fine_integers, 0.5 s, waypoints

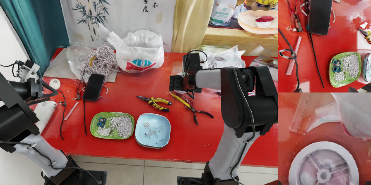R 434 -167 31, 56 2 -83, 0 -100 -2, 91. L 250 348 160, 41 -56 -72, 0 -79 62, 53. Camera -120 3 699, 60 4 -80, 6 -100 0
43442,-16662,3106,-29828,79,-9203,9139,25028,34762,15995,24308,1775,5229,5276

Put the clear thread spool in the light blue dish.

44494,-17413,3577,-29765,-3,-9879,9200,25028,34767,15983,24323,1769,5229,5343
